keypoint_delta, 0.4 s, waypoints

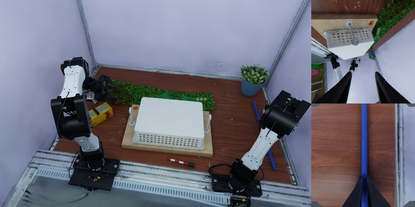R 572 867 682, 6 87 49, 99 0 -11, 12. L -171 643 708, 73 64 26, -9 -28 95, 54. Camera 882, 1 71 71, 100 -1 0

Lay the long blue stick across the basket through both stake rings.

R494447498505502497481502502 L500500500500499504501501495
